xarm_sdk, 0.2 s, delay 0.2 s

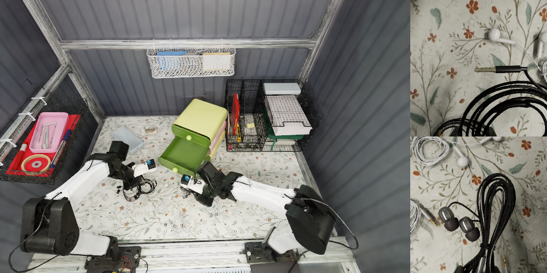R 206 -24 87, 18 49 -85, 94 -34 1, 22. L 275 222 89, 15 -33 -93, -93 -37 -2, 18. Camera -115 -48 877, 63 -2 -78, -3 -100 0
right.set_servo_cartesian([205.8, -23.5, 87.4, 179.3, -31.4, 70.6])
right.set_gripper_position(204)
left.set_servo_cartesian([275.0, 222.4, 88.7, -179.0, -21.1, -68.6])
left.set_gripper_position(167)

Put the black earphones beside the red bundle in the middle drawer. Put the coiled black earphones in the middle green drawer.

right.set_servo_cartesian([204.1, -27.6, 82.9, 180.1, -29.5, 70.7])
right.set_gripper_position(140)
left.set_servo_cartesian([270.6, 225.9, 85.2, -180.1, -19.8, -69.3])
left.set_gripper_position(104)
